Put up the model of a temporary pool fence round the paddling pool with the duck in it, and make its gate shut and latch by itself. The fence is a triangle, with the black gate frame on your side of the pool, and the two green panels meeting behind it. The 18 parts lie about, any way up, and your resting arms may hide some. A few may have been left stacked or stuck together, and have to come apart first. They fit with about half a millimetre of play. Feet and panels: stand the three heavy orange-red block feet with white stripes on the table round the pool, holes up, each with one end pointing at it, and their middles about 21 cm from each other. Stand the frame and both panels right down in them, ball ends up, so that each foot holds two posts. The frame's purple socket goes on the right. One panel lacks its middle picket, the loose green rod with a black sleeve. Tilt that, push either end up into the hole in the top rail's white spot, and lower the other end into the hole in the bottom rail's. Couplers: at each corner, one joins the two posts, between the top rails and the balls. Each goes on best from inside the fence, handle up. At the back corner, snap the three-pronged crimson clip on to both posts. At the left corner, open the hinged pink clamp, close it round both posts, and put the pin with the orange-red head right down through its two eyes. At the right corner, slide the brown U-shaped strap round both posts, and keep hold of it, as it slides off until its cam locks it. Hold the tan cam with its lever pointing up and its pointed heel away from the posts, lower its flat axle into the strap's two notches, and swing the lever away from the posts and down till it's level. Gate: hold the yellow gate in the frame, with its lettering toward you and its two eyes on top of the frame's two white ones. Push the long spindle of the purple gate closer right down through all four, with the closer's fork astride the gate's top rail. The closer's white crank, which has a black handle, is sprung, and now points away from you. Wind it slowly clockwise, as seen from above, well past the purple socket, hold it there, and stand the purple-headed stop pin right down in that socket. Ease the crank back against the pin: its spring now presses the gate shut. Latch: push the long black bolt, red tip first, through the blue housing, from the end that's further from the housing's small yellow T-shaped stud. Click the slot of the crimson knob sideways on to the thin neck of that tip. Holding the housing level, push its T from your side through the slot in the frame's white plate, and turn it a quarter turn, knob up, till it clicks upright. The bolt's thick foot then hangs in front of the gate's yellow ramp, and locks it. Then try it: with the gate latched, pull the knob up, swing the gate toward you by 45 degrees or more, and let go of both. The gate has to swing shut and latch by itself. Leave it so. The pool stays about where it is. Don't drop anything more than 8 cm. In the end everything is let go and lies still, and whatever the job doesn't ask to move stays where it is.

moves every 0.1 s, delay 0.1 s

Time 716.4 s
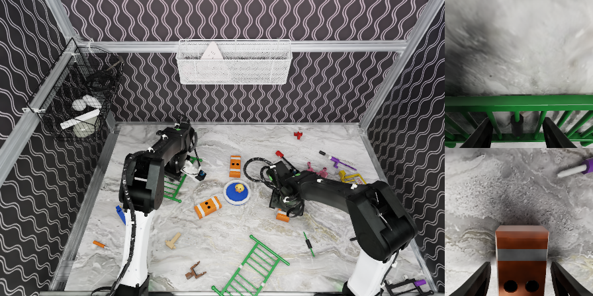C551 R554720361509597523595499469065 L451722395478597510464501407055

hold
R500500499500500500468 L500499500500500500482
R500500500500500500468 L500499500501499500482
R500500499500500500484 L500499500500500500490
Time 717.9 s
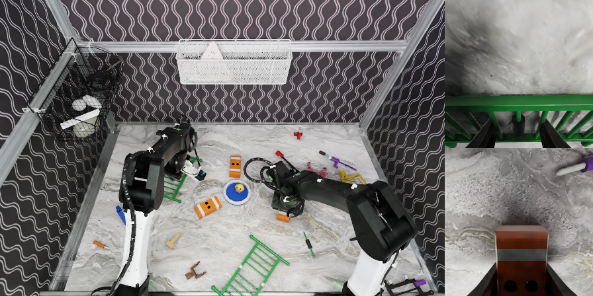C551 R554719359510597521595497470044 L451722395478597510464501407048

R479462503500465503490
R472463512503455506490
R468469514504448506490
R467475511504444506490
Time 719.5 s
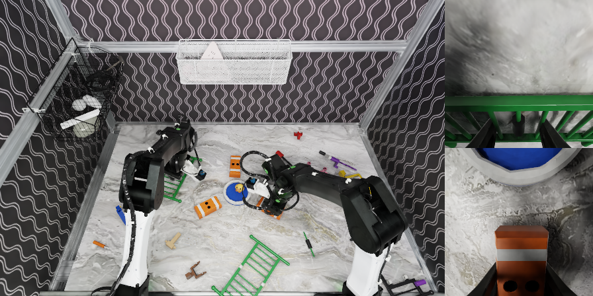C551 R539718360483598510553500585044 L451721396478597510464501407048

R487490505504498505490
R488490505504498505490
R489490505503498505490
R491491504503499504490
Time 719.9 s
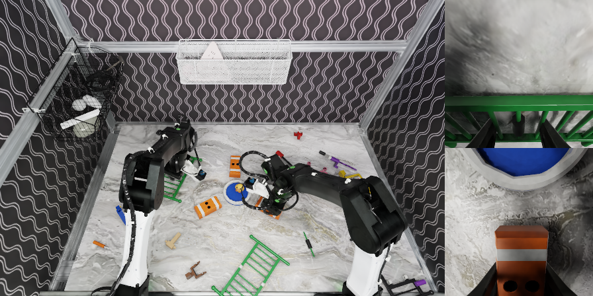C551 R537718360481598511552500586044 L451721396478597510464501407048

R494491504502499503490
R496492504502500502490
R497492504
R498492504
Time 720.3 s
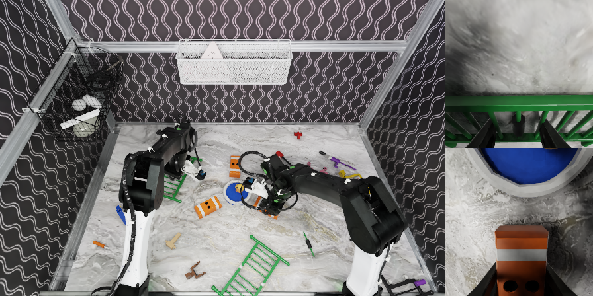C551 R536718360480597511551501586044 L451722396478597510464501407048

R498492504
R499494503
R500496502
hold
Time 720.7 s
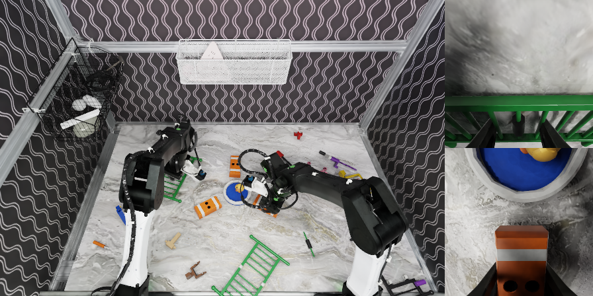C551 R535716361479597513551500586044 L451722396478597510464501407048

hold
R501501499
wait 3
R500504500
R499507501500500501490
R499507501
R499509501
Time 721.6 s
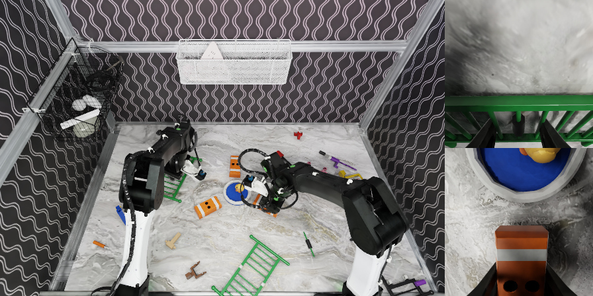C551 R535716361478597513551500586044 L451722396478597510464501407048

R499512501
R501515499
R502518497498500499490
R503518496
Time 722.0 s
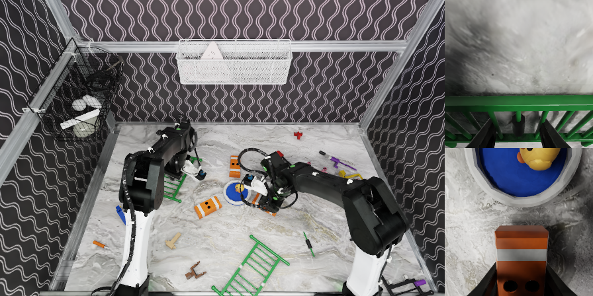C551 R535716362477596515551499586044 L451722396478597510464501407048

R503518495497500498490
R503518495497500498490
R503518495497501499490
R503518495497501498490
R503518495497500498490
R503516495497500498490
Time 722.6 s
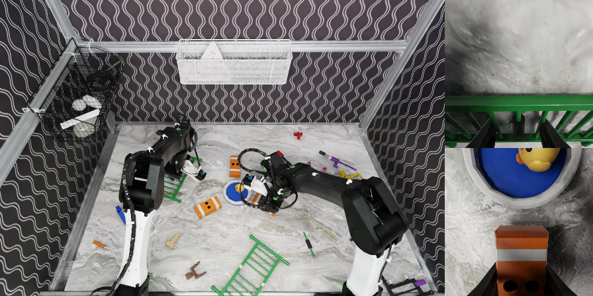C551 R535717362477596514551499586044 L451722396478597510464501407048

R503511496
R501504498
R501502499
R501502499
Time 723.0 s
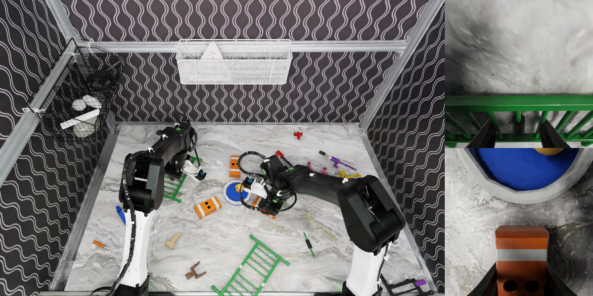C551 R535719361478597513551500586044 L451722396478597510464501407048

R501502499
R501502499
R501502499
R501502499
R501502499
R501502499
R501502499
R501502499
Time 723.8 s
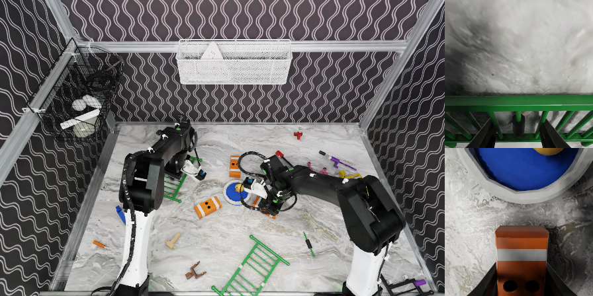C551 R535719361478597513551500586044 L451722396478597510464501407048

R500501500500500500520
R500500500500500500520
R500500499499500500514
R502499497
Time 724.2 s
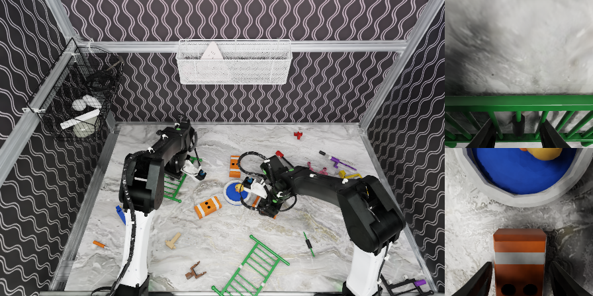C551 R535720362477596515551499586062 L451722396478597510464501407048

R503500495497500498500
R503500495497500498500
R503500495497500498500
R503500495497500498500
R503500496
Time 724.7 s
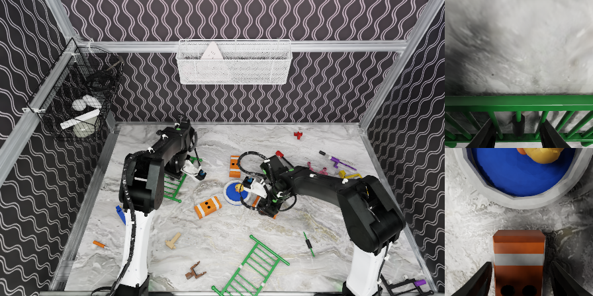C551 R535720362477596514551499586063 L451722396478597510464501407048

R502499498
hold
R499499502
R499499502
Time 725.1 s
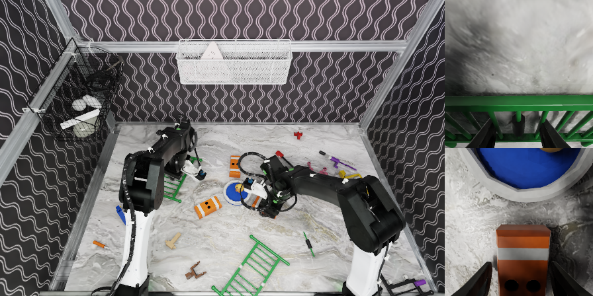C551 R535719361478597513551500586063 L451722396478597510464501407048

hold
hold
hold
R506494492497500498500 L500491494498499500490
R512487484493501496500 L499483488495498500490
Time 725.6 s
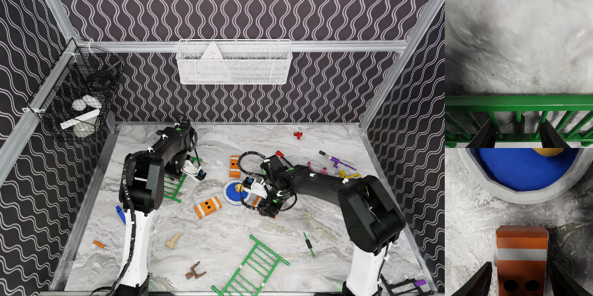C551 R535719361478597512551501586063 L451721395478597510464501407048

R510473490496502498500 L513468513509492493490
R505460500501503501500 L528456540524487485490
R516449513507510504500 L552449548533482476490
R529445520511517507500 L571441547539480469490
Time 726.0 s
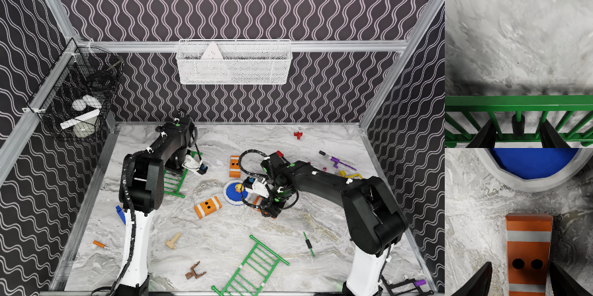C551 R537712360480597510552502585063 L454716402484597518475514404048

R555449518511527507500 L585431538538480463490
R572454513511532507500 L593426530537482458490
R573466501509530505500 L592423523533484454490
R567474494508527504500 L586421517530485452490
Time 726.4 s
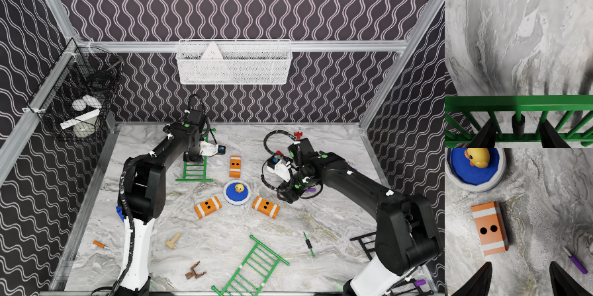C551 R557696366478593529576497565063 L480702409509588547501547412048

R540485493505517502500 L584412510527488447490
R519493494502509501500 L585403505526492443490
R505499497501503500500 L585399493522497440490
R503501497 L583399484518502439490
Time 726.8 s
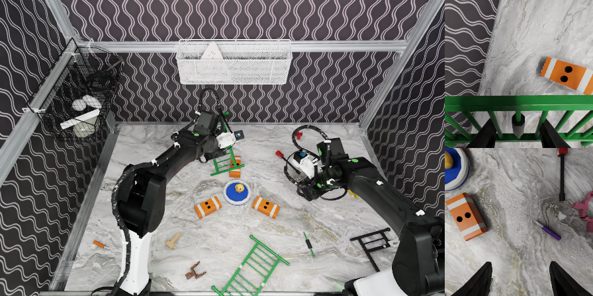C551 R566692365481592535584497555063 L503686409538567564535554423048

R503501497 L575411474512508439490
R503501497 L566422468508512439490
R503500498 L552445459503514444490
R502497500 L541460452499516448490
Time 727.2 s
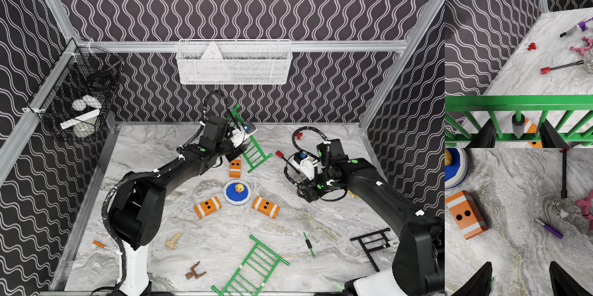C551 R567693364481592534584497554063 L521676401565543563553534422048

R502496502 L527489450496514461490
R501497503 L517509452494511472490
R500499502 L510516467496507483490
L508521480497504490490
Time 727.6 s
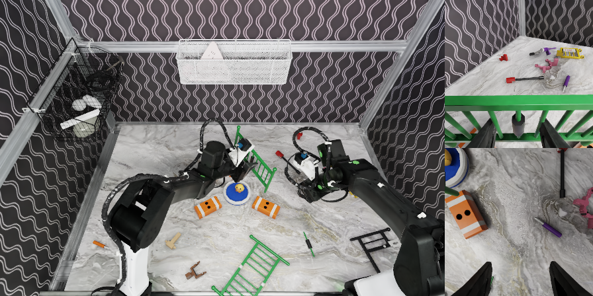C551 R567692364481592535584496554063 L526689385580532550552503415048

L508506492502503492490
L506496496504502493490
L507484496506502493490
L506482496506502494490
